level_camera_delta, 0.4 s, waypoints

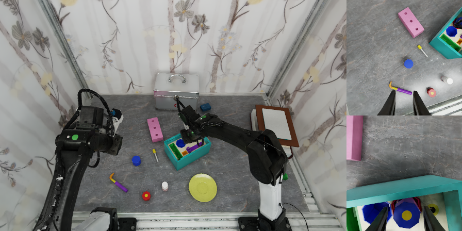R 78 792 503, -13 92 36, 94 -1 35, 51. L -211 618 368, 17 85 49, 95 0 -32, 25. Camera 881, 0 78 63, 100 0 0

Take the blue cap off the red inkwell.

R498498500500500500458 L500500500500500500501
